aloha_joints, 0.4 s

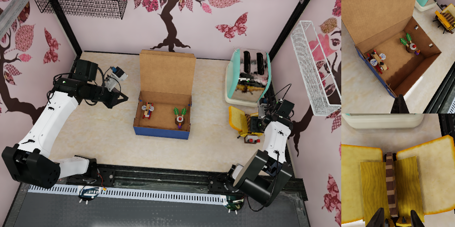R joints -31 67 43 -40 -13 -27, 251 -413 105, 49 -3 -87, -3 -100 2, 32. L joints -8 69 68 -57 36 19, 261 162 240, 32 -65 -69, -68 -66 31, 0. Camera -184 -35 915, 50 1 -87, 6 -100 2
[-0.148, 1.206, 1.185, -1.001, 0.627, 0.324, 0.00, -0.548, 1.162, 0.756, -0.702, -0.230, -0.463, 0.35]

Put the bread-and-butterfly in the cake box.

[-0.148, 1.206, 1.185, -1.001, 0.627, 0.324, 0.00, -0.527, 1.184, 0.744, -0.661, -0.240, -0.445, 0.36]
